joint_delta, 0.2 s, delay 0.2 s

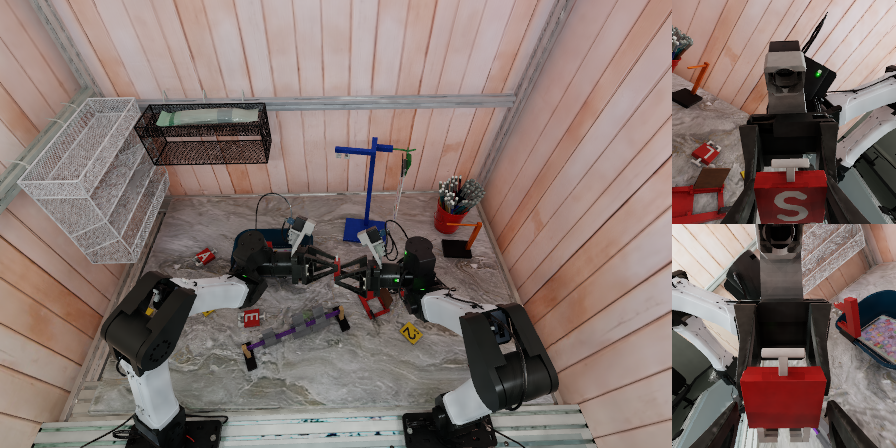R joints 13 88 36 42 -72 29, 291 -74 216, 9 99 -6, 78 -10 -62, 61. L joints -31 109 56 59 63 -43, 308 -57 235, -8 -100 5, -78 10 61, 45. Camera -114 -51 893, 64 -2 -77, -3 -100 0

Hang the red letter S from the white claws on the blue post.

R441471495434443455501 L500500500500500500495
